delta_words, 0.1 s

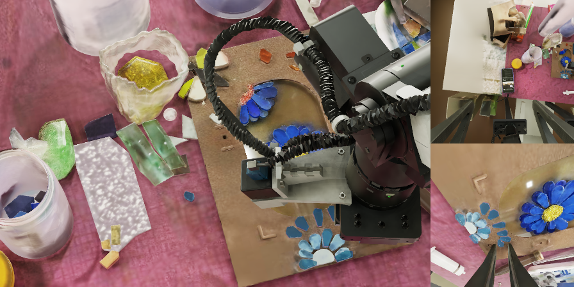R 138 753 245, 1 100 0, 4 0 100, 19. L -258 466 42, -16 88 44, 94 0 35, 94. Camera 772, 0 92 38, 100 0 0

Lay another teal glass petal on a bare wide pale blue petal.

R down 2 near 1 tipnear 1 open 1 L right 0
